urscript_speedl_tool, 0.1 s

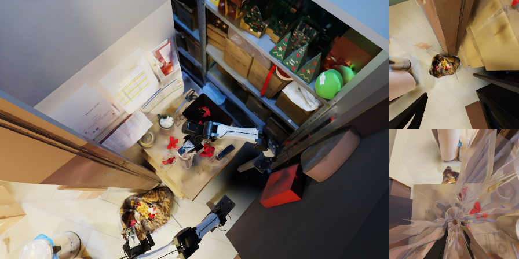R -47 1157 205, -48 78 -41, -67 -2 75, 23. L -288 1230 -230, -19 87 46, 92 -1 40, 95. Camera 1351, 0 96 27, 100 0 0

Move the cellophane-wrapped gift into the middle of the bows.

speedl(in_tool([0.000, 0.000, 0.000, 0.00, 0.00, 0.00]), a=5) # right
rq_move(255) # right
speedl(in_tool([0.000, 0.000, 0.000, 0.00, 0.00, 0.00]), a=5) # left
rq_move(0) # left
